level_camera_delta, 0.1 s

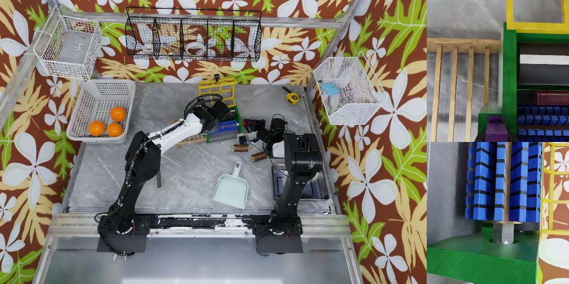R 177 911 619, -61 29 73, -10 -95 30, 24. L -23 872 575, -10 84 54, 98 0 20, 14. Camera 981, 2 87 49, 100 -2 0

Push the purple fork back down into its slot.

R496501498499499501494 L500504499499500500494
